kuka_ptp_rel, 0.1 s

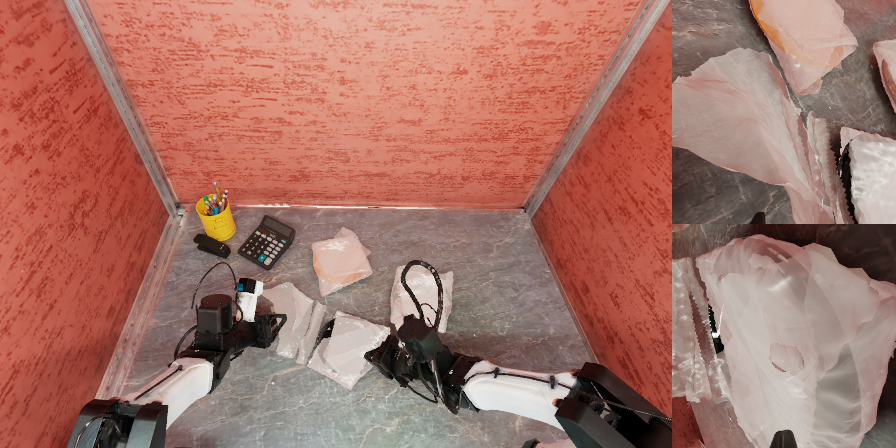R joints 44 87 31 14 -13 79, 243 -25 46, 37 65 -67, -32 -59 -74, 0. L joints -4 78 25 14 34 -15, 317 188 81, 60 -61 -52, -32 -78 54, 25. Camera -64 66 870, 65 -1 -76, 0 -100 2

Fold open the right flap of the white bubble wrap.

R: PTP_REL {A1 -0.16, A2 -1.42, A3 -1.70, A4 0.13, A5 -0.15, A6 -0.15}
L: GRIP(0.0)
